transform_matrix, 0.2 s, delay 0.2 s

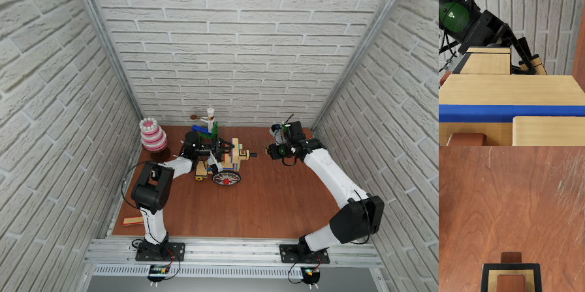R 391 -186 212, 53 22 -82, 32 -95 -5, 31. L 372 9 235, -1 -100 2, 0 -2 -100, 63. Camera -115 67 889, 62 0 -79, 1 -100 1
right matrix: 0.784 0.318 0.533 0.391 0.234 -0.947 0.221 -0.186 0.575 -0.048 -0.817 0.212; gripper: 0.031
left matrix: -1.000 0.003 -0.013 0.372 0.013 -0.019 -1.000 0.009 -0.003 -1.000 0.019 0.235; gripper: 0.063

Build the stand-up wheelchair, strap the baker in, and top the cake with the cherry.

right matrix: 0.568 0.683 0.460 0.401 0.444 -0.724 0.527 -0.139 0.693 -0.095 -0.714 0.244; gripper: 0.000
left matrix: -1.000 0.004 -0.013 0.372 0.013 -0.019 -1.000 0.009 -0.005 -1.000 0.019 0.235; gripper: 0.022
